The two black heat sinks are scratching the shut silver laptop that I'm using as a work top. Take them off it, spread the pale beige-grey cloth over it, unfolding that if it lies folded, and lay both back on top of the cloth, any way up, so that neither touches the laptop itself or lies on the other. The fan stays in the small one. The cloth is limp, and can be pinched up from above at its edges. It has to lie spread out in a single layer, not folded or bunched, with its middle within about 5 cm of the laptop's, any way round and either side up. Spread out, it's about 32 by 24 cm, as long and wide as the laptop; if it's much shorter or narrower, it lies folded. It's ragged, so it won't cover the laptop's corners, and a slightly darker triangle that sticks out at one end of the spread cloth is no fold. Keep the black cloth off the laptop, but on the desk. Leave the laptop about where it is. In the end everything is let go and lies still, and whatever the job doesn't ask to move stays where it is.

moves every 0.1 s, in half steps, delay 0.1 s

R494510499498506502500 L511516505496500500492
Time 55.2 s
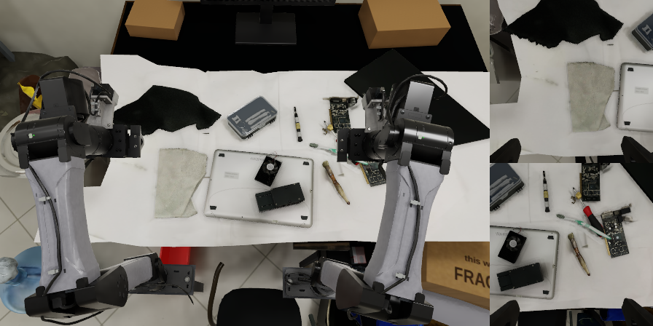C565 R563653330503590544600497498092 L427651333505588547600496498092

R488520497496512502500 L519534510492502501492
R483532494492522505500 L532558517488502501487
R477536492493528507500 L535568525486500503491
R477534492495536507500 L535574531484498504495
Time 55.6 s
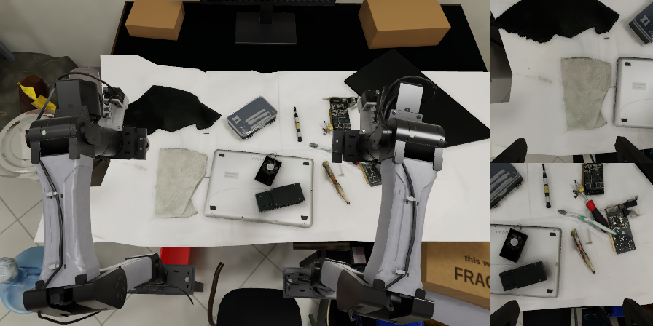C565 R560659329503592538600500493092 L433658334507591540600494494077

R487520491500530504500 L521550528490496505500
R487518491500532502500 L521550528492496505492
R489520491500534502500 L525554528492496505492
R481530490498538504500 L535570529486498505495
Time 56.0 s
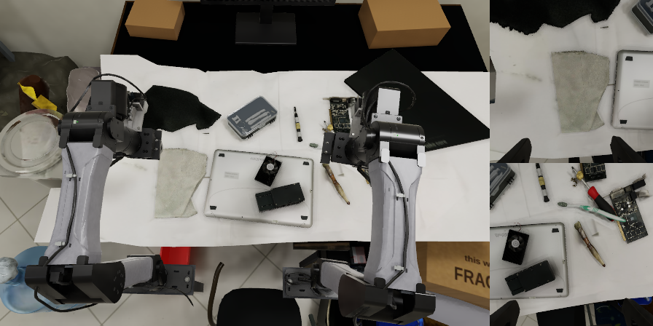C565 R557664329504594535598502482092 L437666337507594534600495494071

R487524489498532502500 L527560526488498505500
R489524489498534502500 L525558526488496505491
R487522491498536502500 L527560526490496505491
R483532488496538504500 L535570527486498505495
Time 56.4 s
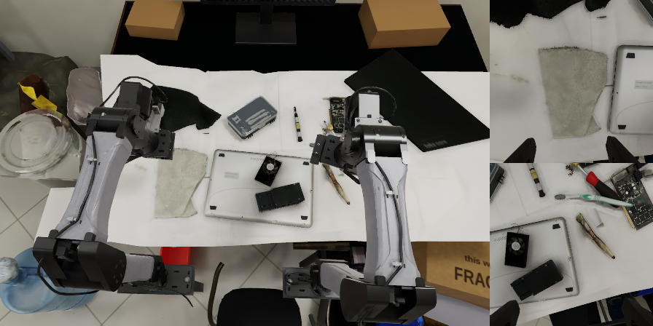C565 R553670328506595530594504467092 L444677341506596526600495493061

R487524489498532502500 L528562521488498505500
R489528491498534502500 L526562522488498505492
R487528491496536502500 L528562523488498505492
R483536490494538503500 L535572525484500506495
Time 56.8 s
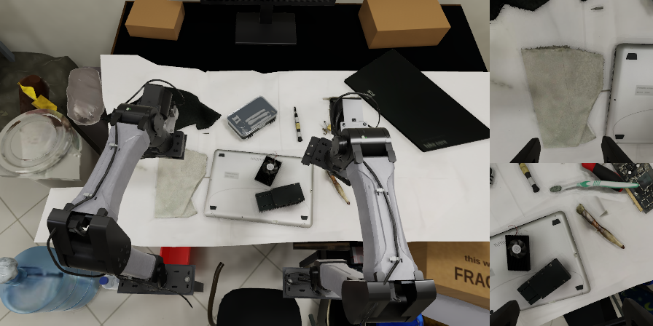C565 R549675327507596526589506454092 L449687344506598519600496493053

R489528491496532502500 L528564517486500505500
R489534491494532503500 L528562517486500505491
R487538491492534503500 L530562519486500505492
R481546490490536503500 L538572522482500506495
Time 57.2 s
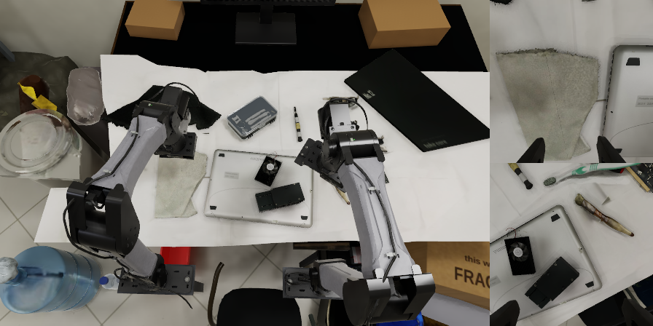C565 R546680326507597523582508443092 L455698347505599510600496492045

R487538491490530501500 L532558521486500505500
R485544489490536501500 L535548527490500503500
R479550490488542503500 L537544533492500503500
R481550488488538503500 L535538529492500501500
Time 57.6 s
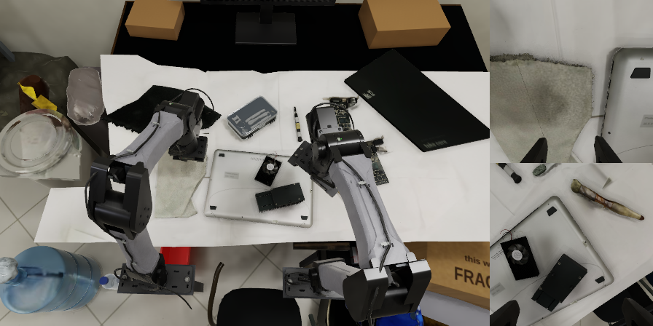C565 R541686325506598517572507431092 L460709350503600502600497491044

R477556486486542503500 L526530518492500501500
R472562485486548505500 L517512508494500501500
R462568482483552508500 L511498507
R460568482483552510500 L509496505
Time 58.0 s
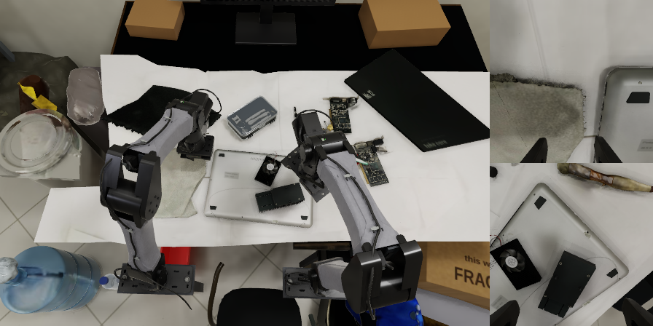C565 R537695325506599510558505418092 L463714353502600500600498491044

R468550483487544509500 L506500499
R468538483489540509500 L506500497
R470530483489534507500 L506500497
R470530481486530505500 L506500497
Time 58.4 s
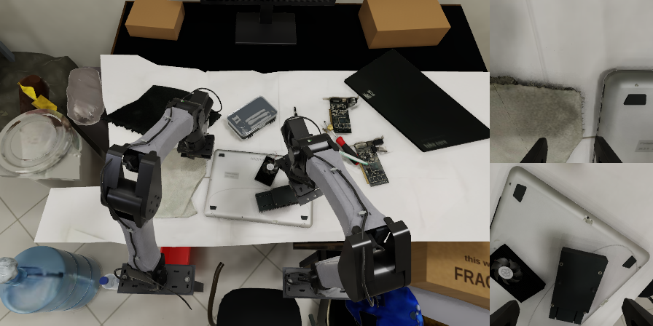C565 R532701325503600506541504409092 L463714353502600500600498491044

R474530476486526505500 L506500497
R480526476486522503500 L501500494
R486520477488518503500 L499500490
R488518477488514501500 L497500488
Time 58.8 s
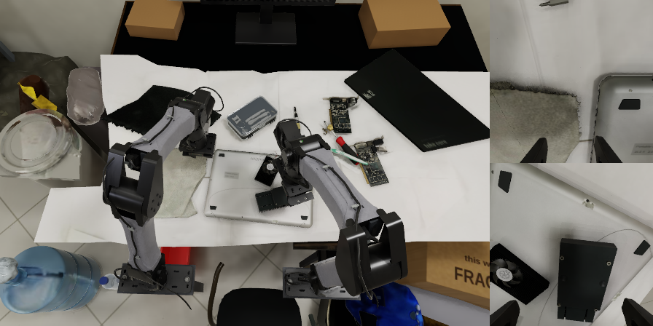C565 R529704325501600504533503406092 L464714354503600501600497491044

R488518475488514501500 L497500490
R485520473486514501500 L497500492
R486520475486514501500 L498498496
R492516477486510499500 L500498498
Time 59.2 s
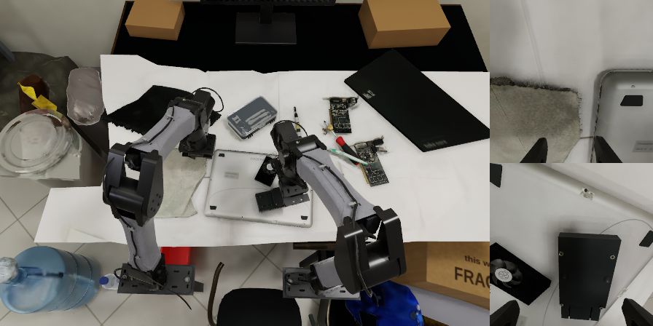C565 R526706325499600503526503404092 L464714353502600499600498491044

R496512476488508499500
R500510476488504499500
R500508476490504499500
R500508476490502499500
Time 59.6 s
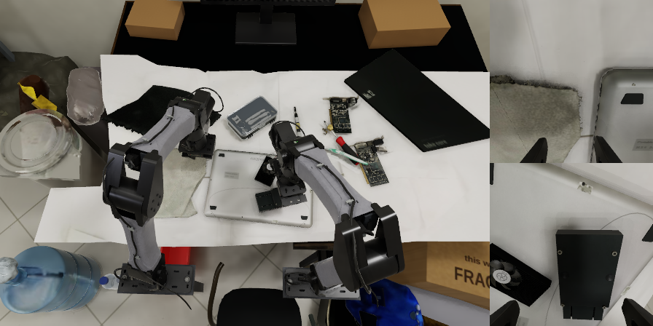C565 R526707325499600502524502403092 L464713352502600499600498491044

R500508476490502497500
R502506478490502497500
R502504482492500497500
R504504483492500497500
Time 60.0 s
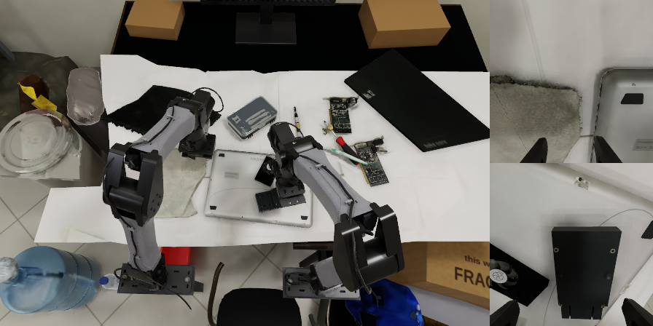C565 R525707324499600501523501403092 L464713352502600499600498491044

R505502485494500499500
R503502490
R503500494
hold
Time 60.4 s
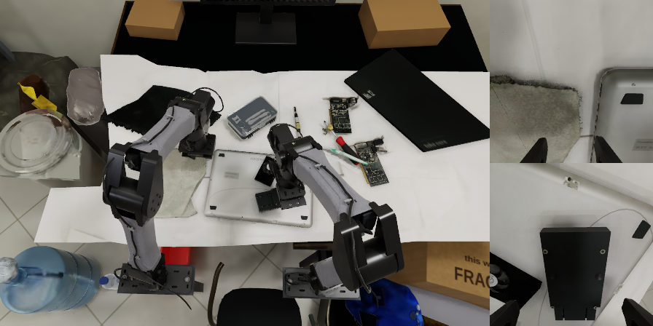C565 R526708322499600498523498403092 L464713353502600499600498491044

hold
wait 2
R500506502
R500514500
R500526500500498500495
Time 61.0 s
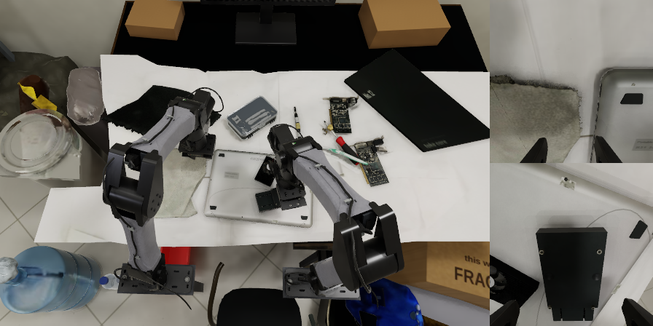C565 R526709320500600496523496403092 L464713353502600499600498491044

R497530506502498502495
R493528515506498501500
R494526519508498503500
R492522521508498503500
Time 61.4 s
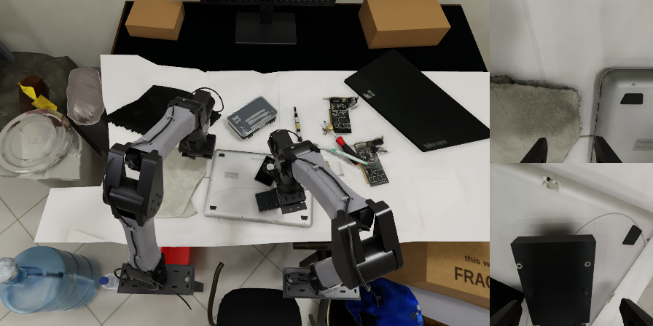C565 R527712318501600494523494403088 L464713353502600499600498491044

R492520521508498503500
R492520521508498503500
R494520519508498503500
R494518519508498503500
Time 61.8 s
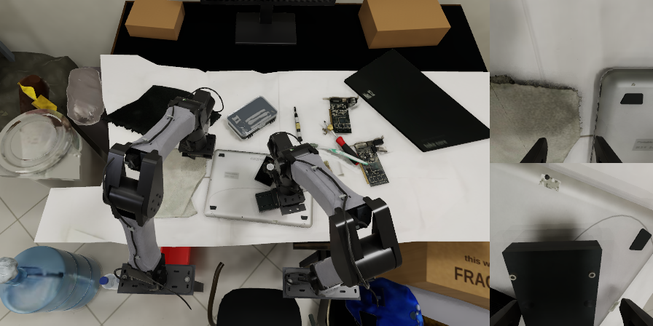C565 R527715319501600494523494403088 L464713353502600499600498491044

R494512519508498503500
R494508519508498503500
R494506519506498501500
R494504519506498501500
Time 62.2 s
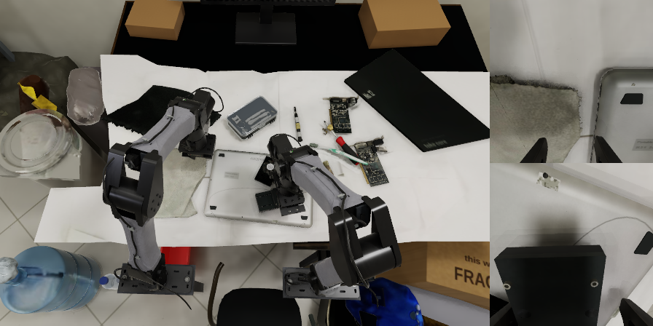C565 R527717319500600495523495403088 L464713353502600499600498491044

R494504519506498501500
R494502519506498501500
R494500517506498501460
R495500513506498501460
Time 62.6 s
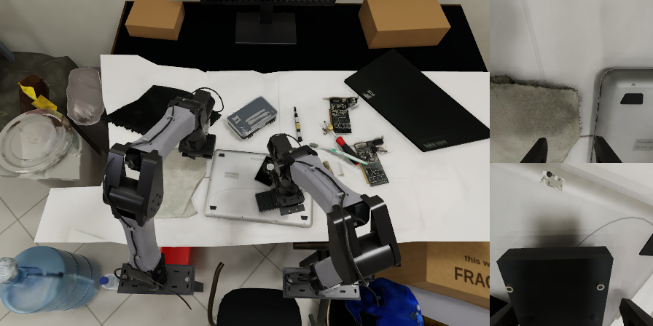C565 R526717320500600496523496403069 L464713353502600499600498491044

R497498510504498502472
R499498506504498500484
R499498506502498500484
R498498504502498500484
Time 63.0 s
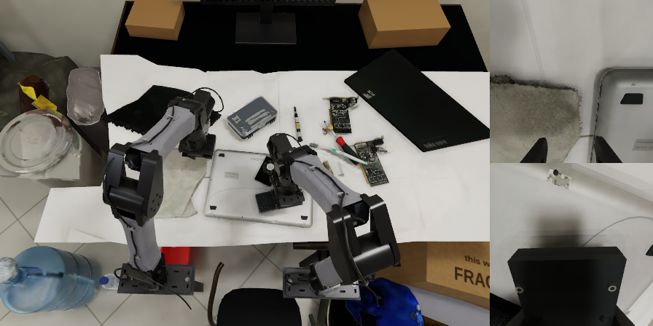C565 R526717320500600497524497403057 L464713353502600499600498491044

R498498504
R498498504
R498498504
R500498504
R500498504
R500498504
R500498504
R500498504
R500498504
R500498504
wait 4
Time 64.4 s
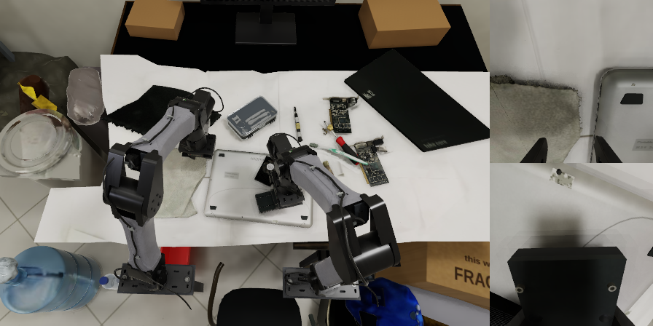C565 R526717321500600497525497403057 L464713353502600499600498491044

R500488502
R500480500
R512458497
R527442489498498498490
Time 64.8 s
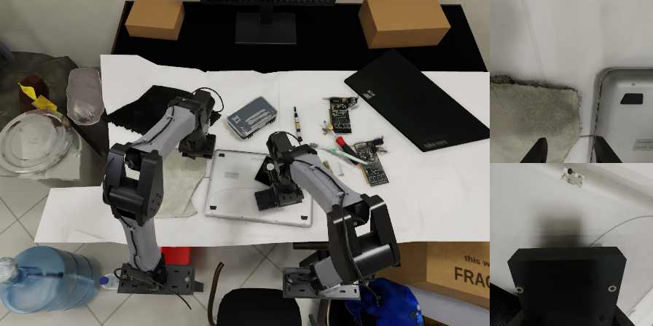C565 R525716322499600499525499403057 L464713353502600499600498491044

R556440476494496499490
R583444468494494497490
R593454461492494497490
R592470459490490497490
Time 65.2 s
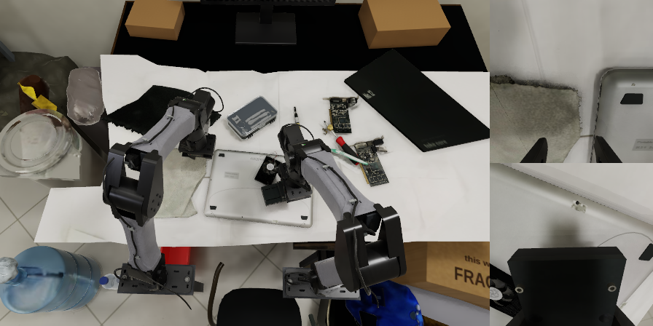C565 R534708324498600502525502403057 L464713353502600499600498491044

R592482457490486497490
R594488455490486497490
R570494455490486499490
R568498451490486499490
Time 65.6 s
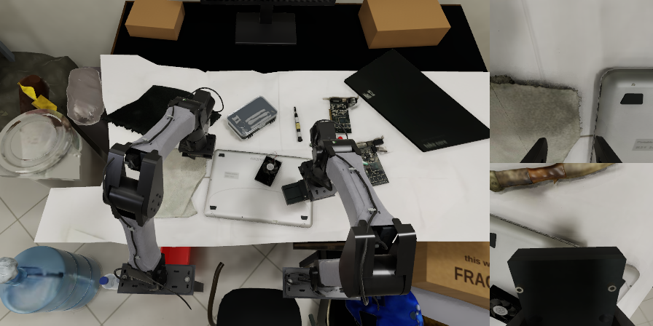C565 R547706324499600503527503404057 L464713353502600499600498491044

R571502449488486499490
R583502448488486501490
R564502452488488501490
R560502452490486501490
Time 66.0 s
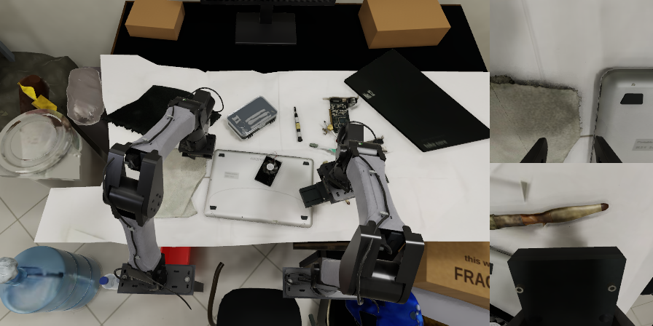C565 R562706321500600502529502404057 L464713353502600499600498491044

R562504454490484501490
R574504455490486503490
R556504458490488503490
R555510464490486503490
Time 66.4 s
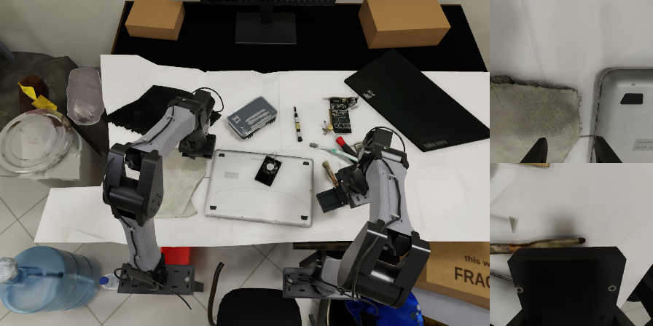C565 R573706318501600502533501406057 L464713353502600499600498491044

R561514470490486505490
R576518472492486505490
R561510482496490502490
R559512490500486502490
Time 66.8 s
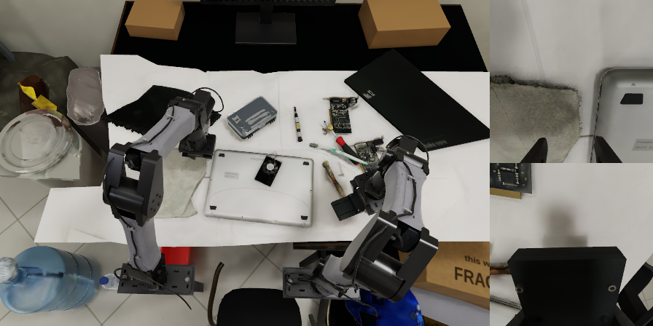C565 R584709313499600497536498407057 L464713353502600499600498491044

R565516492500486500490
R571522491500488502490
R560534492502492500490
R542542496502492500490
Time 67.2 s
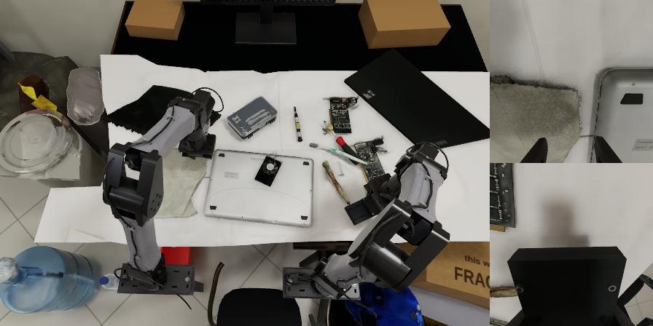C565 R594713312499600497541498409057 L464713353502600499600498491044

R522548498502492500490
R507554493
R497546486
R492536485
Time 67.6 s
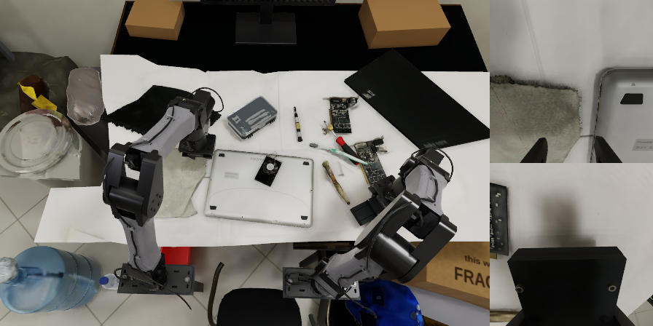C565 R597719314501600499544499410057 L464713353502600499600498491044

R495524486
R492518485496502504490
R490516481497504506490
R488516479495504507490
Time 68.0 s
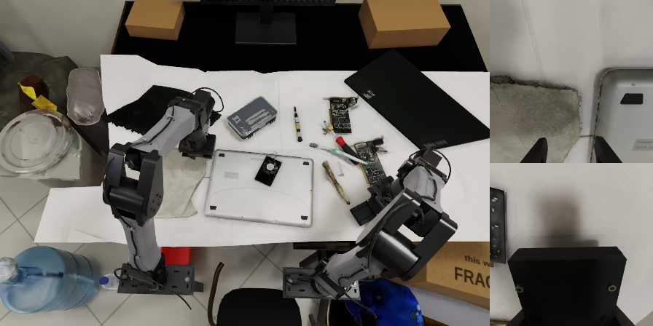C565 R598720315502600500545499411057 L464713353502600499600498491044

R488516479495504507490
R488514479495504507490
R488512481495502507524
R491506489496502504524
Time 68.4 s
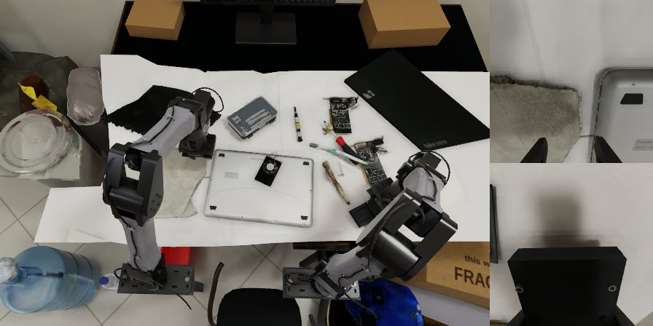C565 R597721313501600499544499410062 L464713353502600499600498491044

R493504493498502504519
R493504495
R493502495
R494502497
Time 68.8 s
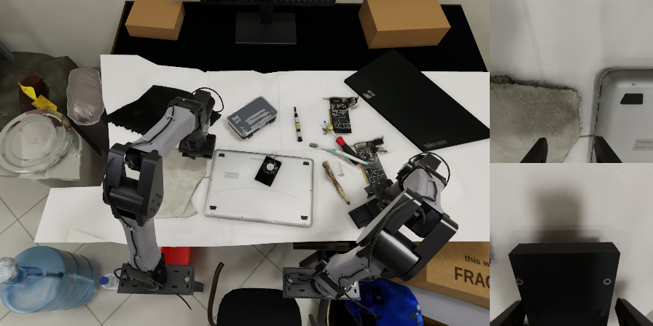C565 R597721312500600498543498410080 L464713353502600499600498491044

R494488497
R494476497
R486446501500498502500
R481418510502494500500
R464408526506488497500
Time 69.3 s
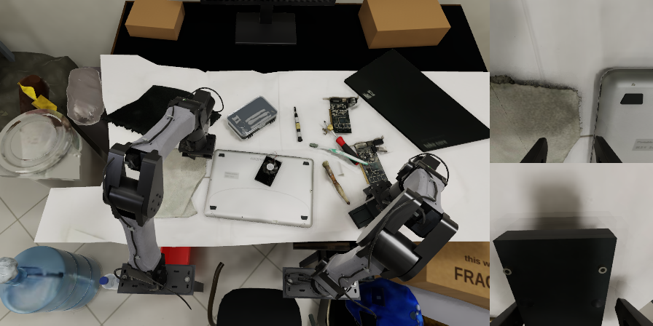C565 R595719310497600495544497410080 L464713353502600499600498491044

R445410538508484495500
R427426535504482498500
R421446534502484498500
R421458536504486498500
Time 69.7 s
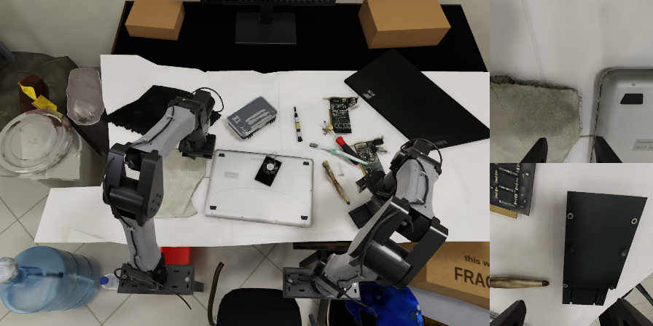C565 R587711315498600495553497415080 L464713353502600499600498491044

R417464538508486497500
R439466532508492497500
R439470530508494497500
R433474531508492497500
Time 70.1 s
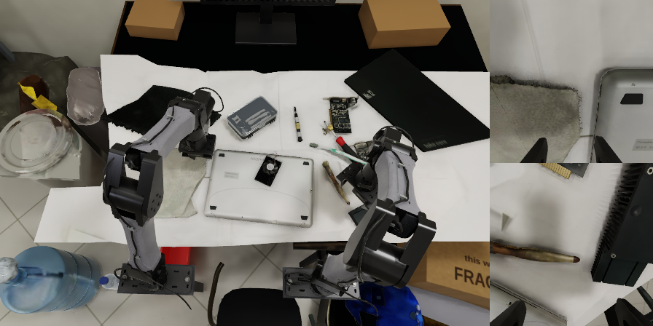C565 R574709319499600494562496421081 L464713353502600499600498491044

R417474538508488497500
R435474533508492499500
R437476534508492499505
R433476539508492499505
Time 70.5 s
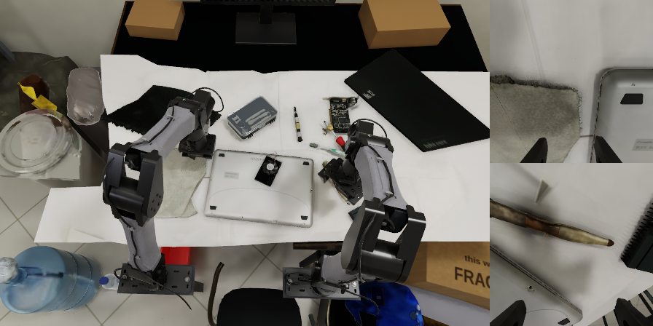C565 R563709323500600494569496427083 L464713353502600499600498491044

R418476546508488499500
R431480539506490499500
R435484537504492500500
R431484537504492502500
